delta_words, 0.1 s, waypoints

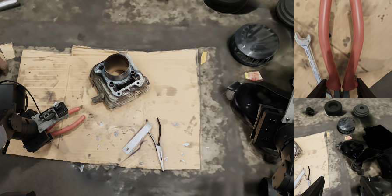R 256 520 199, 18 67 72, 97 0 -24, 61. L -303 819 251, 15 97 20, 58 8 -81, 50. Camera 868, 0 91 41, 100 0 0

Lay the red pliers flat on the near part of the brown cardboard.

R down 1 tipnear 1 close 1 L right 15 down 12 near 9 tipnear 2 cw 1 tipright 6 close 42
